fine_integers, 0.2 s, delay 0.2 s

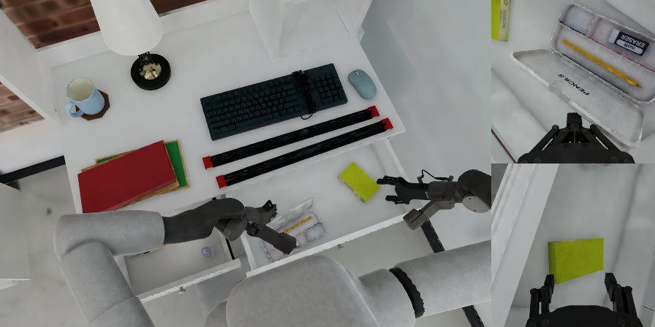R 214 -453 -54, 43 51 -74, 71 31 63, 66. L 261 -103 -45, 5 -54 -84, -52 71 -48, 0. Camera 105 44 1028, 30 -11 -95, -34 -94 0
21387,-45335,-5355,14194,24425,10681,6577,26099,-10251,-4519,8034,-27977,8446,0

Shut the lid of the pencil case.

21372,-45311,-5365,14183,24421,10677,6559,26753,-10432,-4420,8247,-28113,8785,0
